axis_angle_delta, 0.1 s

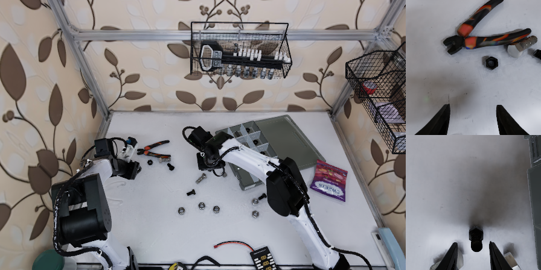R 403 54 44, 32 6 -95, 16 -99 -1, 36. L 384 361 55, 52 -19 -83, -35 -94 0, 54. Camera -121 64 881, 63 2 -78, 1 -100 -1

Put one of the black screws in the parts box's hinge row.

right position: 0.1 -0.3 -1.7; rotation: -0.48 0.82 0.32 1.2; gripper: 3.6
left position: 0.0 0.0 0.0; rotation: 0.41 0.76 0.50 0.1; gripper: 5.4
